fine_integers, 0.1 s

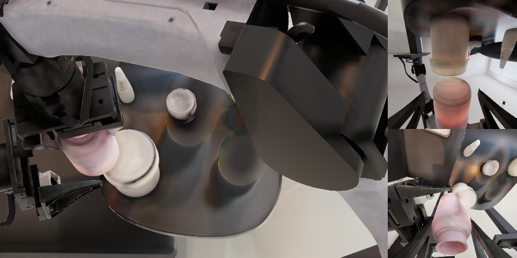R 278 77 777, -1 -1 -100, -8 -100 1, 62. L 279 88 728, -5 -98 -18, 100 -4 -3, 90. Camera -5 9 1328, 40 -9 -91, -32 -95 -5
27763,7727,77726,31246,-1314,-180,6204,27867,8779,72769,13639,13333,-11702,9045

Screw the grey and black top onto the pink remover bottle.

27781,7732,77721,31254,-1321,-180,5914,27974,7606,72962,14108,13005,-11863,9180
